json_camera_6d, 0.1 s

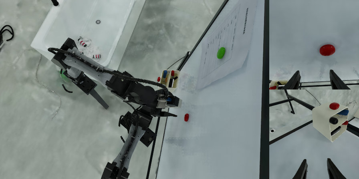R 136 68 952, 50 -24 83, 19 -91 -38, 38. L 161 75 675, 91 31 29, -24 94 -23, 55. Camera 1976, 0 -27 -96
{"right": {"position": [0.136, 0.068, 0.952], "rotation": [-0.846, -0.349, 0.404, 0.193, -0.906, -0.377], "gripper": 0.038}, "left": {"position": [0.161, 0.075, 0.675], "rotation": [0.346, -0.140, -0.928, -0.244, 0.941, -0.233], "gripper": 0.055}}

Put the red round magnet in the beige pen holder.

{"right": {"position": [0.136, 0.068, 0.952], "rotation": [-0.846, -0.347, 0.405, 0.192, -0.906, -0.377], "gripper": 0.037}, "left": {"position": [0.165, 0.085, 0.653], "rotation": [0.284, -0.188, -0.940, -0.226, 0.940, -0.256], "gripper": 0.056}}
